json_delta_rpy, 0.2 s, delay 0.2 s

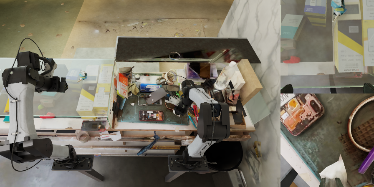R 282 -278 65, 2 18 -98, 82 -56 -9, 13. L 281 354 322, 47 -1 -88, -1 -100 1, 92. Camera -173 -45 938, 56 0 -83, 1 -100 1

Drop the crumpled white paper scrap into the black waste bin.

{"right": {"position": {"x": -0.1, "y": -0.2, "z": -0.5}, "grip": 0.00}}
